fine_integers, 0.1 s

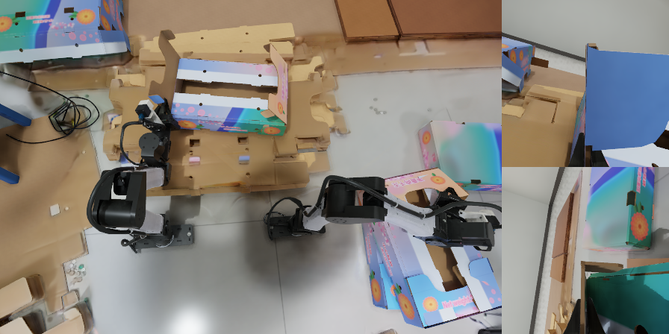R 31 -659 229, 72 -61 -34, -47 -6 -88, 3. L 399 185 225, 99 -10 13, -14 -94 30, 3. Camera -151 -29 1017, 36 -6 -93, -8 -100 3
3100,-65870,22868,-13543,19289,-16080,305,39875,18537,22533,18845,1941,21073,301

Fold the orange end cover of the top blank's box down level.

3008,-65972,22368,-13624,19297,-16078,0,39869,18677,22875,18916,2011,21115,0
